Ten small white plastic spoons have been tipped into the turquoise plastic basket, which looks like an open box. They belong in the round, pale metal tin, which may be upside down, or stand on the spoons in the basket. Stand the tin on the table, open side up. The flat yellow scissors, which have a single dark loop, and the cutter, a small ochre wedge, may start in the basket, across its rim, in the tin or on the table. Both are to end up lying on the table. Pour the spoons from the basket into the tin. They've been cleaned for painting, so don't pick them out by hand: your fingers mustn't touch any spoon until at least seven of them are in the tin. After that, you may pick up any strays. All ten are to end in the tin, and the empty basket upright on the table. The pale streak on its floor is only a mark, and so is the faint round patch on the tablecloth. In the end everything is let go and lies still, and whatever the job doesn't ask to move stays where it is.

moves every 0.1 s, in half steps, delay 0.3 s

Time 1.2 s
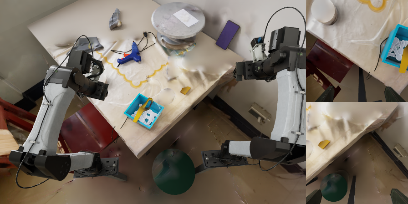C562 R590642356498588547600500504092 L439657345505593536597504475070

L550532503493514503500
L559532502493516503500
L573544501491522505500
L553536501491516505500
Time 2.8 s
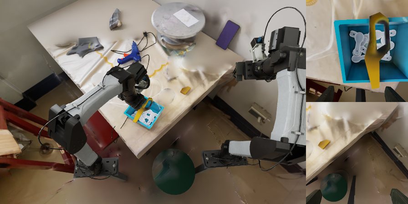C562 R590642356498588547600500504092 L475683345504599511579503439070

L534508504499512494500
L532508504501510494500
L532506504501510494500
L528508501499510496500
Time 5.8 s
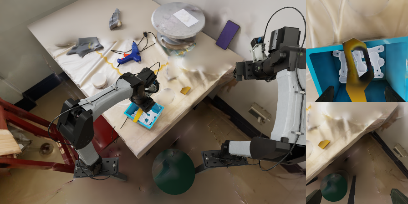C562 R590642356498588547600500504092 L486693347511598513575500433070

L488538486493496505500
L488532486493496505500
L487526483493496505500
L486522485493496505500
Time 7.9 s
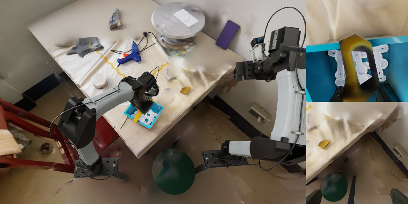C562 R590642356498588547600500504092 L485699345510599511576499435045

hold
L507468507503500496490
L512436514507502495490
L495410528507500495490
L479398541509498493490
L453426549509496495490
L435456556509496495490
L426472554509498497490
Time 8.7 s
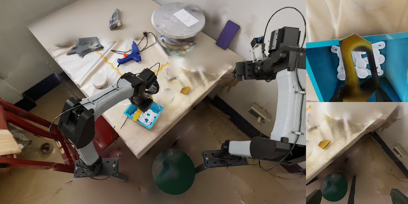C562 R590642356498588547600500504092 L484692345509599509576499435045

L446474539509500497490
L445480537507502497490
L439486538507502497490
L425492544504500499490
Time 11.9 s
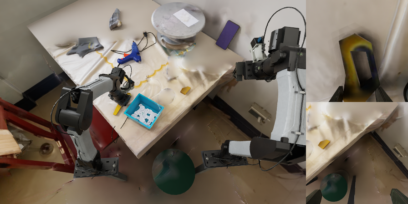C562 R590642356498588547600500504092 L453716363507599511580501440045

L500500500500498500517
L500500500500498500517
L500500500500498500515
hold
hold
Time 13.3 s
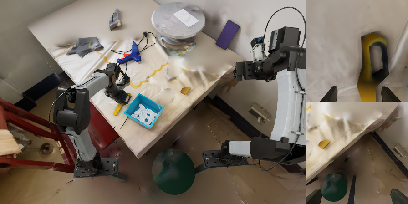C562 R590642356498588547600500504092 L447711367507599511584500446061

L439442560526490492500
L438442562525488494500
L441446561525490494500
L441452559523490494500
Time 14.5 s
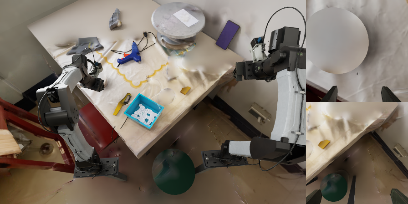C562 R590642356498588547600500504092 L417703382510595530595500470061

L485478530510500500500
L485478528510500500500
L485476528510500500500
L490476525510502500500
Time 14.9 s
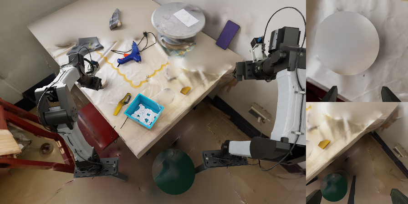C562 R590642356498588547600500504092 L414703384510594532596499472061

L494478523510502500500
L498480522508502501500
L499480518506504501500
L499480518506504501500
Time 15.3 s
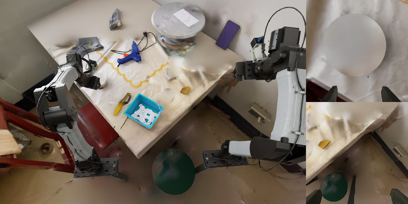C562 R590642356498588547600500504092 L412703385510594533596499474061

L499480518506504501500
L500484512
L501492504
hold
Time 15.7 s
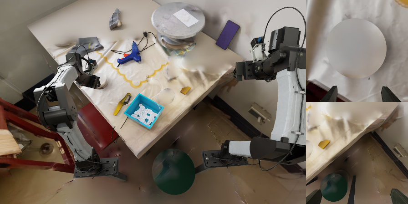C562 R590642356498588547600500504092 L412702387510593535596500473061

hold
hold
hold
hold
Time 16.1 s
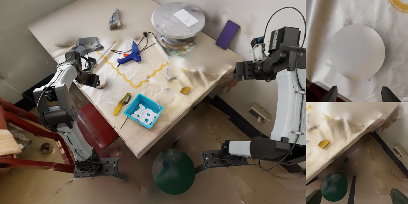C562 R590642356498588547600500504092 L412700388510593536596500472061

hold
L500500500500498500531
L500500500500500500531
L500500500500498500515
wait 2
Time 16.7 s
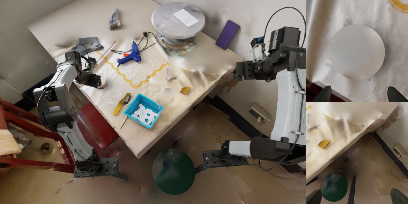C562 R590642356498588547600500504092 L412700388510593536596500472084

hold
L500520498
L501538494
L501556496
L502570490492500499500
L502562490492500499500
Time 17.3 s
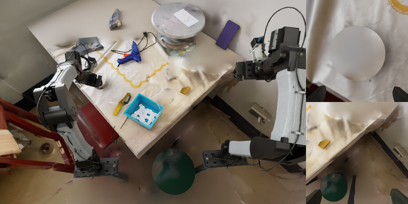C562 R590642356498588547600500504092 L412700389510592538596501472092

L505548495494500499500
L510534502
L510530504
L510524504
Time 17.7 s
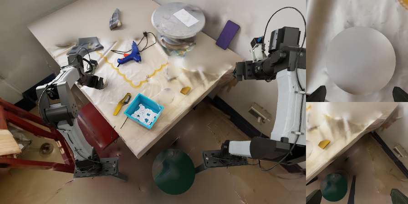C562 R590642356498588547600500504092 L412707390510592538596501472092

L510514512
L511506518
L510504522
L510502522
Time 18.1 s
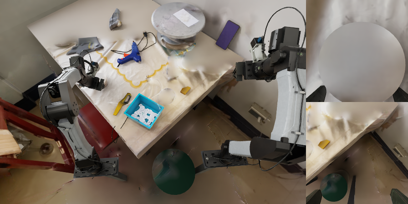C562 R590642356498588547600500504092 L412712390510593536596500473092

L509502518
L508502512
L507502505
L507500505
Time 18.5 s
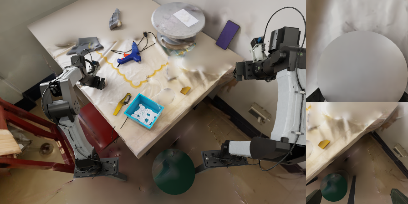C562 R590642356498588547600500504092 L412712393511593536596499473092

L508500503
L507500505
L506502503
hold
hold
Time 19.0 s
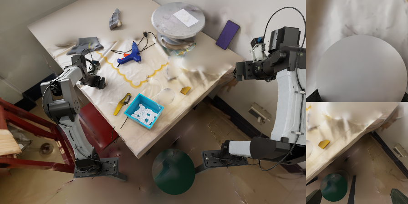C562 R590642356498588547600500504092 L413712394511592537596499473092

hold
hold
hold
L500500500500502500460
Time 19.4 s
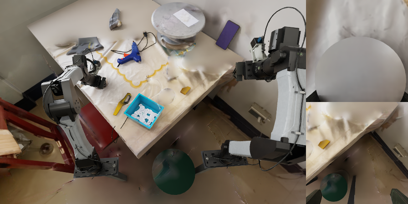C562 R590642356498588547600500504092 L413712394511592537596500473092

L500500500500502500460
L500500500500502500460
L500500500500502500460
L500500500500502500460
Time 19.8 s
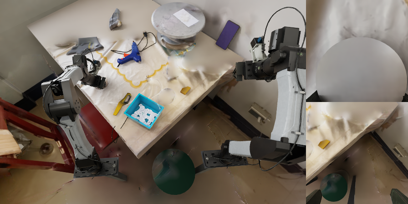C562 R590642356498588547600500504092 L413712394510592537596500473089

hold
hold
hold
hold
R500500500500500500460 L514476500497500493490
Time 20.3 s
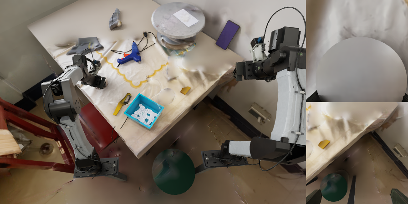C562 R590642356498588547600500504092 L413712394510592537596500473089

R500500500500500500460 L528454503497500485490
R477512514507490505463 L557448510497498473490
R455522527514478513481 L582452518497496461490
R456520519512478512491 L571468512496496465490
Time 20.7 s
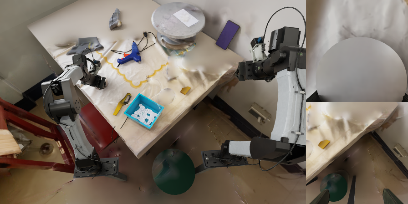C562 R590642356498588547600500504062 L414711394511593534596499472089

R442516516516472515500 L578476510493496460490
R431514524521468518500 L582476506491494456490
R440510516516472515500 L570476508494494462490
R436516515515470517500 L578472508493496458490
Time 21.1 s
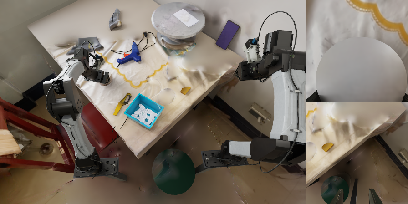C562 R587647361492586551599503510035 L422705396523592532595486472089

R431516524521466520500 L586468507490496454490
R438512516515470517500 L570474504492496462490
R435514513515468519500 L579470504491496458490
R429514522521464520500 L586466505490496456490
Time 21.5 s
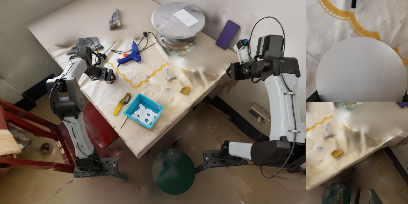C562 R579650366480579557597508523035 L432703398538588529592469474089

R439514514515470517500 L570470504490496462490
R435516511515468517500 L579468502489496457490
R429518522519466520500 L584466505488496453490
R439518514513470517500 L568468506490496462490
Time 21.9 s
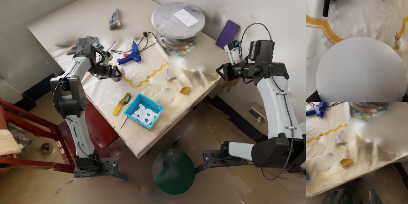C562 R571655371465572560592513537035 L443701399552581527585453477089

R435524513509468518500 L576466505489496457490
R429526522515464519500 L582460506488496453490
R441524514511470516500 L569466502489498459490
R437532509507468516500 L575466499485498457490
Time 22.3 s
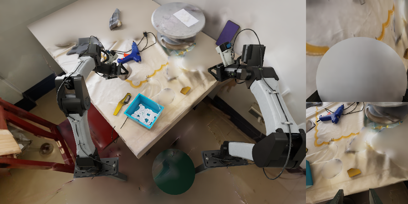C562 R563657376452563562585515551035 L453699400564572525576439480089

R432526519515464519500 L581462502484498453490
R441522512511470516500 L566470495483498460490
R440534508507468516500 L573476486477500457490
R432528515513464519500 L579478487475500455490
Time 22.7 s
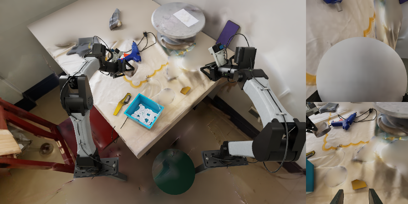C562 R555661381440552560576515563035 L463695404576560526565426481089

R443524510509468516500 L562488480474500463490
R440534506507466516500 L570494474466502460490
R433528513515464519500 L573490480467502456490
R442524506510470514500 L559494478466502464490
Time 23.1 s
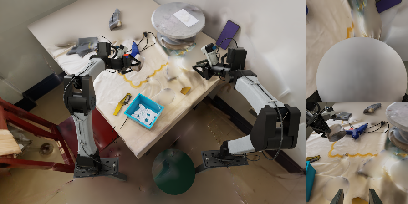C562 R546665387428542555565514575035 L475689407585545527550416481089

R440538504503468515500 L564500471458504462490
R437530513511464518500 L571496480463504459490
R446524509507470516500 L554504479461504467490
R448520507505470515500 L553514473453506469490
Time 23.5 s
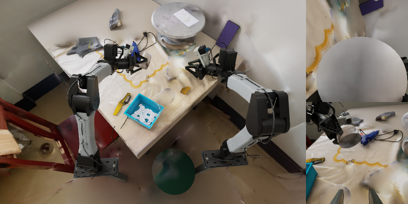C562 R538669391418532547553511584035 L485685408592529526534408482089

R449496513513472517500 L548512480458504470490
R448498517514472515500 L547508484460502473490
R458502509506478511500 L537516484459504481490
R464496508506480511500 L530518489462502485490
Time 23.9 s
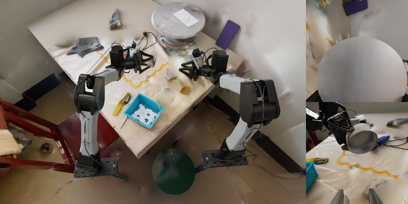C562 R531676394411524538541509591035 L495682409596511524515403484089

R468492509507482509500 L523512496472500485490
R470494509507482509500 L520504500478498486490
R472496507505484509500 L520502500480498488490
R475496506505486507500 L520496503484498489490
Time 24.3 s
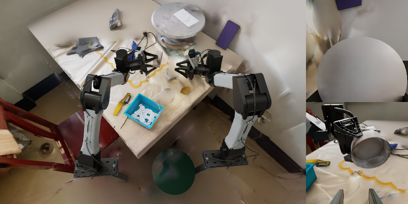C562 R525678396406517530532506595035 L502682408598502521504400494089

R475494506503486507500 L517490505490496490490
R474494508505486507500 L517488507490496490490
R476494508505488507500 L517488509492496490490
R481494503501490504500 L511490508493496493490
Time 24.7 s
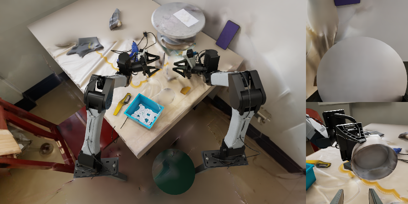C562 R523679398404514525526504596035 L505683407598498520498400500089

R486492500499492504500 L505492507495496495490
R490488500502494502500 L501492506496496497490
R490490500 L501490506
R489490502 L501490506
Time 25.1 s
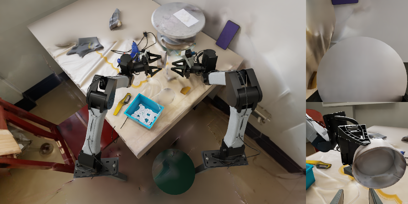C562 R521680399403511522523502597035 L508682407598495520494400502089

R489490502 L501490504
R492494501 L501492504
R496500499 L502494502
L502494500
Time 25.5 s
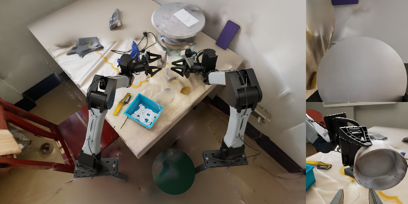C562 R520679399403511522522502598035 L508682407598495521494400503089

L500494500
L500494500
L500496500
L500494498
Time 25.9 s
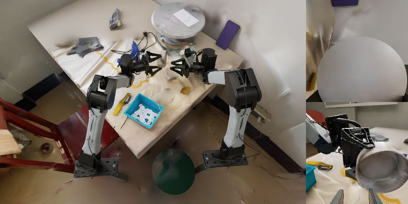C562 R520679399403510520520502598035 L508682408597494522493400504089

L500496498
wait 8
R484506497500502502500
R467512494500504502500
R458518497496506501500
R463524504492508499500
R482524509492510499500
R487516516494510499500
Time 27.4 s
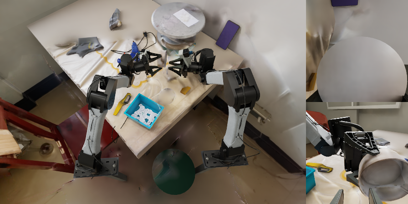C562 R516677398402508518518499598035 L508682408597494522493400504089

R487508518498508500500
R485504518498506498500
R489502514500506498500
R491500515500506498500
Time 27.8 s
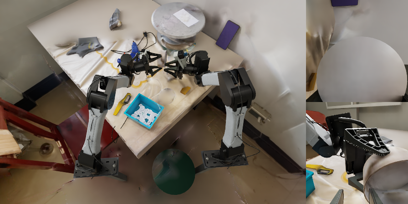C562 R511680398402509519519502598035 L508682408597494522493400504089

R489504514500506500500
R487506514
R485508514498506500500
R492502513500506498500
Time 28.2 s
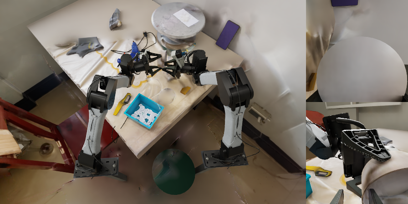C562 R508680399402509519520502598035 L508682408597494522493400504089

R498500512500506498500
R502500511
R502500511
R503500509
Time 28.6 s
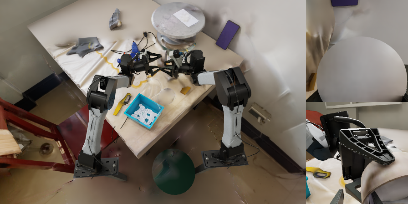C562 R506681400402509519520502598035 L508682408597494522493400504089

R503502509
R503502507
R501500504
hold
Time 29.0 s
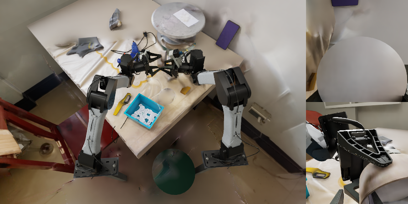C562 R506681400403509520520503598035 L508682408597494522493400504089

hold
hold
hold
R500498500502500500465
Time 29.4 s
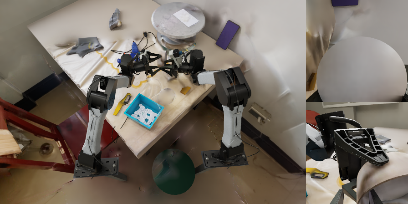C562 R506681401403510522522503597035 L508682408597494522493400504089

R500498500502500500465
R500498500500500500488
R502498500
R502498500493500503500
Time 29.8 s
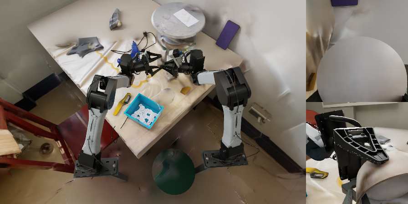C562 R506681401403510522522501598008 L508682408597494522493400505089

R502498500493500503500
R502500500493500503497
R502500500493500503497
R502500500494500501497
R500502500494500501497
R500500500
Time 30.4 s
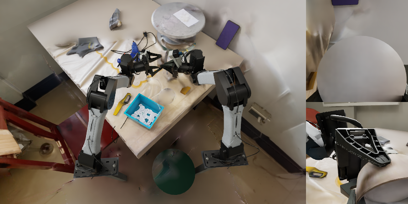C562 R506681401403510522522499598004 L508682408598494521493400505089

L498500502502500500514
L498500502502500500505
hold
R501504496
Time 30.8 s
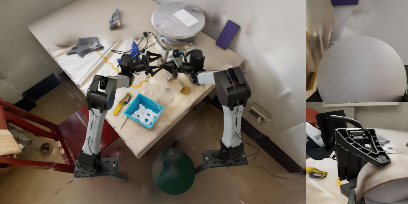C562 R506681401403510522522500598004 L508681408597494522493400505089

R501506494511498498497 L499502504494500499500
R499506492511496498497 L499502504494500499500
R499506492511496498497 L492500474494500499500
R501506494511498498497 L483500444
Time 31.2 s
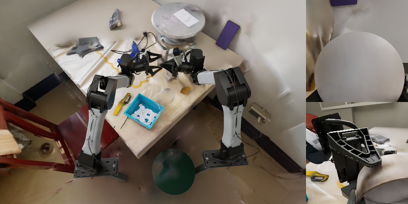C562 R506680402403509523524507597004 L508681407598494521494400501092

R501506494509498497497 L484502438492500501500
R501508496507500497497 L467494445494498511500
R500504498 L449490453495496519500
L445484456502496523500
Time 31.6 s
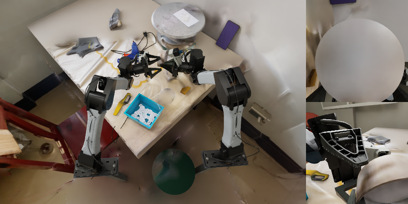C562 R506681401403509522522504597004 L506681402597494522493400500092

R501510494496502487497 L432474460514494527500
R500516486492502476497 L426480461515496533500
R500500488500502476497 L439488465515498529500
R495468491516502476497 L439480465523500530500
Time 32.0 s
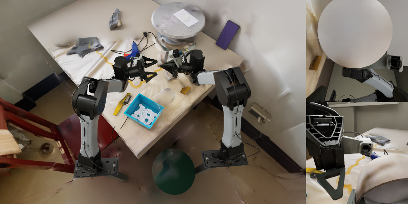C562 R506683401403511521522503598004 L500678394597505525503400507092

R492452490521500473497 L436488460518500534500
R490448498522500477497 L443492468517500529500
R489446504525500476497 L438484473523498530500
R491452503521502471497 L434486470516498535500
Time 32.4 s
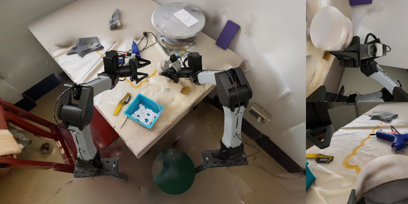C562 R507694396406530518523516596004 L490673388594522527520402508092

R491450505521502475497 L443484480517498531500
R489450506523500474497 L439466487525500531500
R491454505519500471497 L434464482522498534500
R493452507519500475497 L440470485517498529500
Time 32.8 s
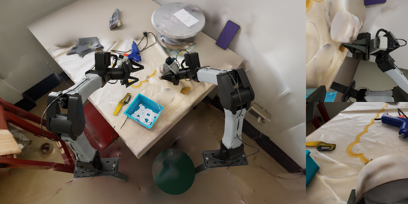C562 R507697392412546515524514596004 L480672380588538528537408508092

R491454507519500475497 L437466487519498532500
R493456505515502472497 L434470480516498535500
R493454507516502476497 L440476485513498531500
R491454507515502474497 L438472485515498533500
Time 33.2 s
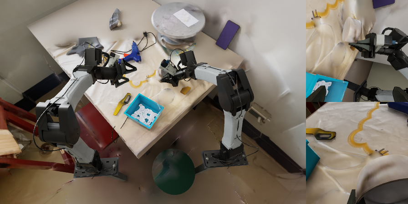C562 R507699389420559512524512596004 L471667376581549531551414504092

R493460503511502471497 L430472480512496535500
R493458507512502476497 L438478483511496530500
R493466507513502474497 L434472482513496533500
R496476501509502469497 L431474476508496536500
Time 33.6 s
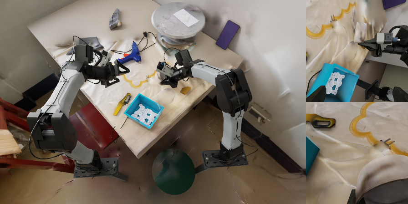C562 R507701385432573509525511596004 L461662370570563535566425501092

R495480503509502473497 L438480481505496531500
R493490503507502471497 L434474482508496534500
R498500500502504468497 L429476475506496536500
R497504504503504470497 L437480479505494531500
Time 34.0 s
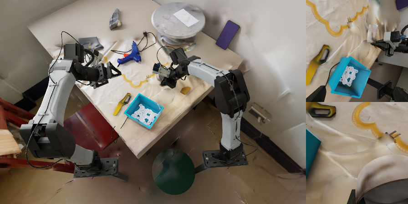C562 R507700382445583508525508596004 L451658365557572539578438500092

R496506501503504470497 L433476478507494532500
R498504500502504466497 L428478473504494535500
R498500502501506472497 L435482476503494531500
R496504501501506470497 L433478476504496533500
